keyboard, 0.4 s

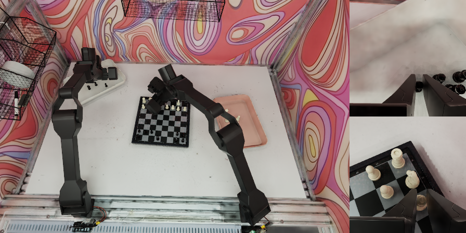R -77 792 567, -53 78 33, 53 0 85, 7. L -364 820 732, -4 78 62, 100 0 7, 5. Camera 848, 1 86 51, 100 -2 0

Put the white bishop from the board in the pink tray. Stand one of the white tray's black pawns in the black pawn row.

R> r30 x7 L> r38 x5
